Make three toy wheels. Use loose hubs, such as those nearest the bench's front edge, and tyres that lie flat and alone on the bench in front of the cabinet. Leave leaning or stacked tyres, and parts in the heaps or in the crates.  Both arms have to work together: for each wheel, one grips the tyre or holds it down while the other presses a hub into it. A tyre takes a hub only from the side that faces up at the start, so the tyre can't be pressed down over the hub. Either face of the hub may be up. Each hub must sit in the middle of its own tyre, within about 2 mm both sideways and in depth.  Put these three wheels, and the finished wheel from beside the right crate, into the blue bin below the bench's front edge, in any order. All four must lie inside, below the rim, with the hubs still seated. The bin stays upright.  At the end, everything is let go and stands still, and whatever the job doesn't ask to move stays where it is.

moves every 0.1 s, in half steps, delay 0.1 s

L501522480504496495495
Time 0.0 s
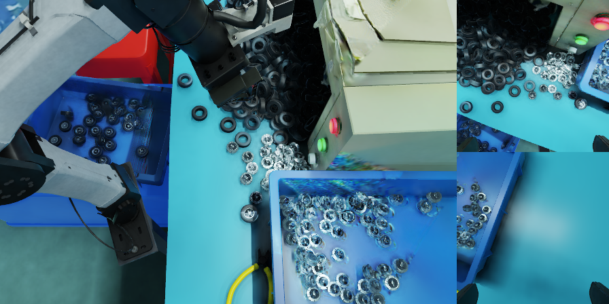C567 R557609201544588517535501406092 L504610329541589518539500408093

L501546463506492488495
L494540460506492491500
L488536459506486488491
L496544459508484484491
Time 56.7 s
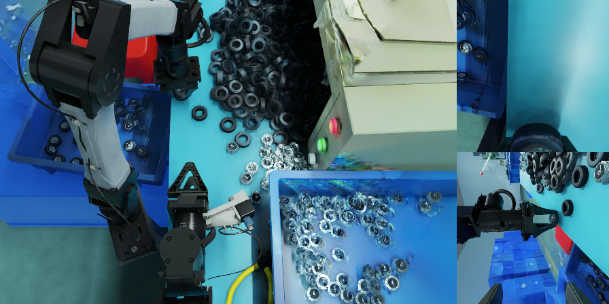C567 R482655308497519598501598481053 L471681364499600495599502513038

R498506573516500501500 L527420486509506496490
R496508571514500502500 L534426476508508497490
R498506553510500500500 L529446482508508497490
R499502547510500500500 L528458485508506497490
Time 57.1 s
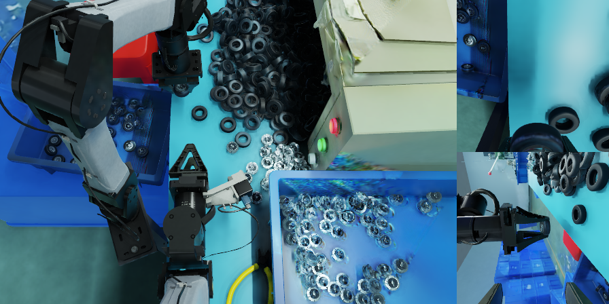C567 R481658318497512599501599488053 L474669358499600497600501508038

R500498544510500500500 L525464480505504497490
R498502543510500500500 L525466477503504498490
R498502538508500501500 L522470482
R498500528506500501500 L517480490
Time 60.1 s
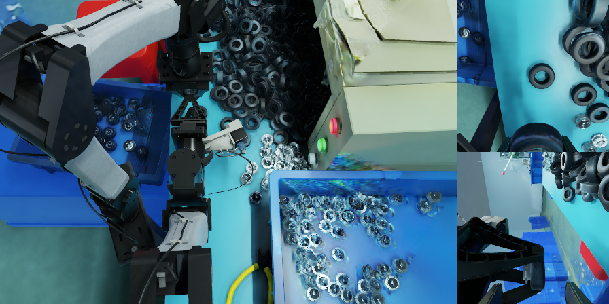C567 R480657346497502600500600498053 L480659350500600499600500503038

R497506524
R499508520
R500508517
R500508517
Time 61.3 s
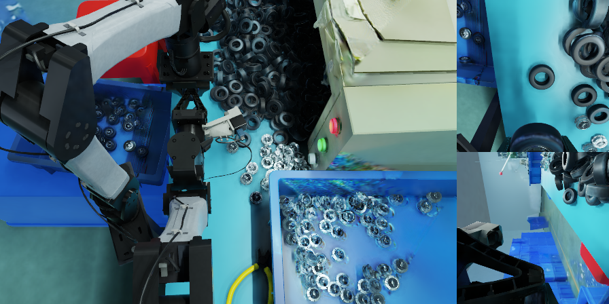C567 R480658353497503600500600497012 L480659350500600499600500503038

R500498500500500500488 L499502496
R500498500500500500488 L499502496
R500498500500500500488 L498502497
L498502497
L499502496
L499502496
L498502497
L498502497
L498502497
L499502496
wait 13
R500496500500500500528
R500496500500500500528
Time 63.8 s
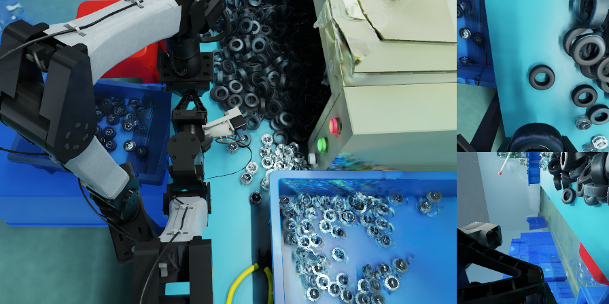C567 R480659353497504600500600496019 L480660350500600499600500503038

R500496500502500499520
R500490500
R500490500
R500490500
R501492484 L488502531
R501492467 L474504557
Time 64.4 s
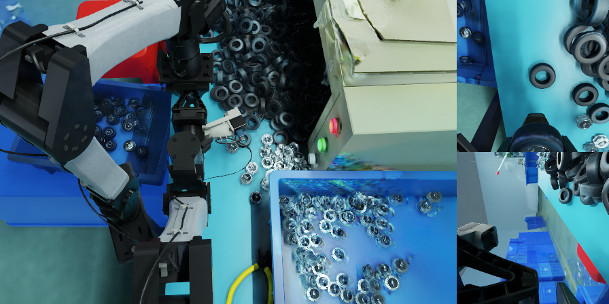C567 R479658352496502600500600498039 L480660350500600498600500503038

R501496467 L477504561
R502510457493500500500 L456504548506498501490
R503502452 L436504531507498500490
R504496443 L415508518506496501490
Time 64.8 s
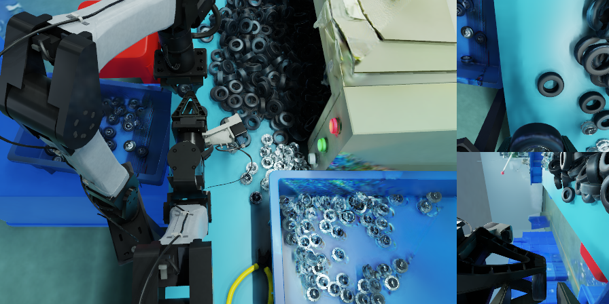C567 R480659346496502600500600498039 L472662353500600495600500506038

R502494457 L430506512506498501490
R502498457 L434504510508500501490
R503500452 L425506509508500501490
R504504446 L409510503508498501490
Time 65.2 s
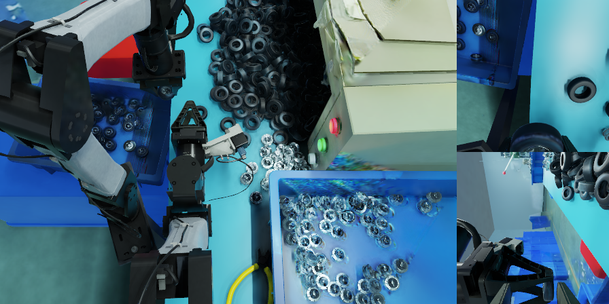C567 R480658340496501600500600499039 L461665352501600494599499510038

R502504457 L429506506508500501490
R502502469 L429506504507502503490
R502502474494502499500 L422508504507502503490
R502500474493502500500 L408512501507498503490
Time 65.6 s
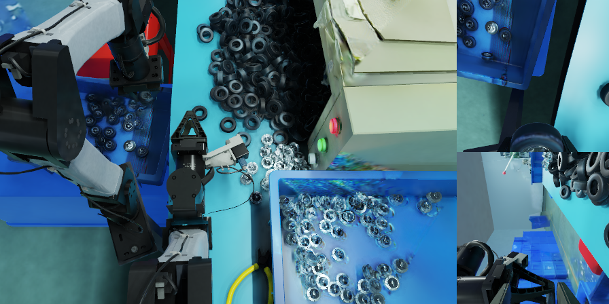C567 R480658336496502600500600498039 L450667351502600495599499514038

R504500478494502499500 L429508504508502504490
R504500475493502500500 L431514502508502504490
R504504468492502499500 L423522503506502505490
R505502465490502500500 L410528497505498504490
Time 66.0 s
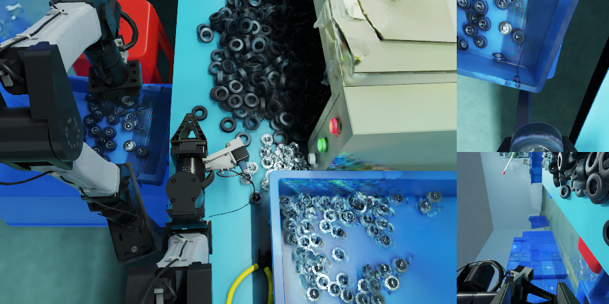C567 R480657333496503600500600497039 L439670350503600497598498518038

R504502470492502499500 L430522498503502505490
R504504470492502499500 L436534496502502506490
R505510465490502500500 L434548497502502506490
R504510460487502499500 L425562491498498504490
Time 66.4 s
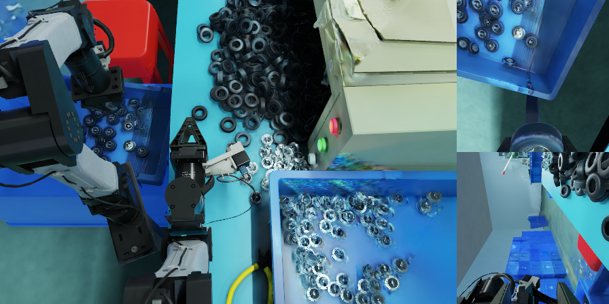C567 R481656330496504600500600496039 L430676349502600500598498520038

R504508468490502500500 L441550490
R504504468490502500500 L453556492495504503490
R503510463487502499500 L454566498499504506490
R504512458487502499500 L453582492
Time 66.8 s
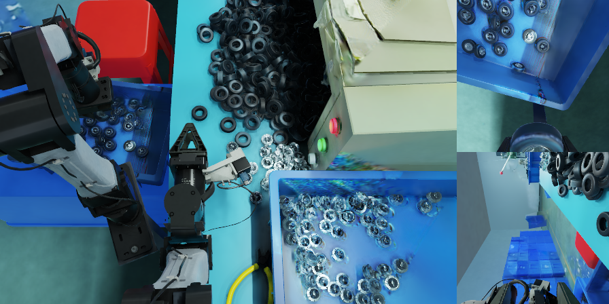C567 R481655327496506600500600494039 L424684349502600501598498520038

R503510466490502500500 L462564485495502503490
R503512466490502500500 L471564486494504502490
R504514460487502499500 L474572494
R504512458487502499500 L475588493
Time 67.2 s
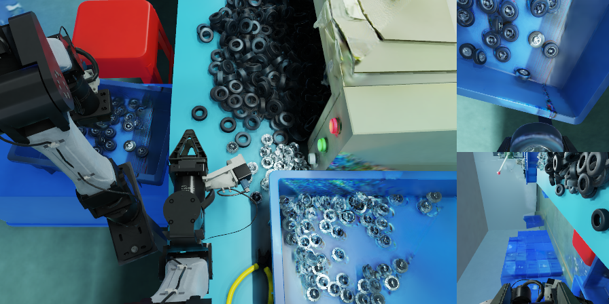C567 R481654322496508600500600492039 L421697349502600501598498519038

R505510465488502501500 L481568487495500503490
R503512463487502499500 L482566488495500503490
R504516460487502499500 L481574494
R503514456487502499500 L481588491
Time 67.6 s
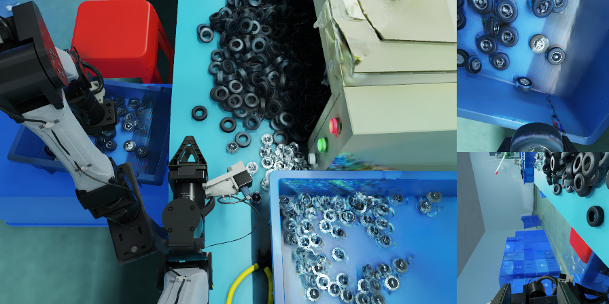C567 R481653319496510599501600490039 L420707349502600501598498519038

R503516463487502499500 L486568483492500503490
R503516463487502499500 L485568486495498503490
R504518460487502499500 L481576494
R503518456487502499500 L485590489
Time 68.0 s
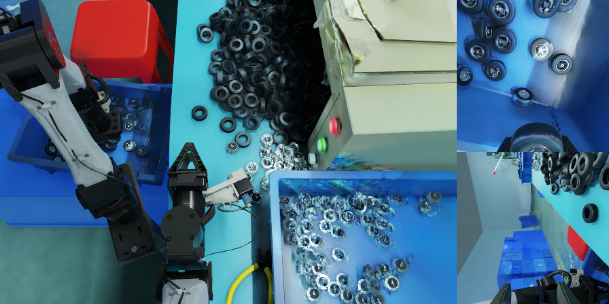C567 R481652315496512599501599488039 L420719349502600501598498519038

R503518463487502499500 L487568485492498503490
R503518463487502499500 L484566492495498503490
R503518463487502499500 L477570506
R502518462487502499500 L476578507
